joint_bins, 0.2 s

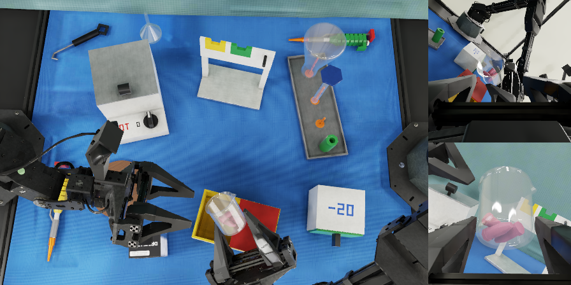R joints 42 47 3 -95 113 109, -132 -31 167, 81 46 36, 30 -86 42, 49. L joints -23 -6 53 -26 -42 -26, -112 46 210, -9 -99 -14, -74 -3 68, 64. Camera -180 4 819, 27 0 -96, 3 -100 1

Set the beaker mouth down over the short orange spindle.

135 140 109 150 127 121 27 137 109 128 146 166 122 242
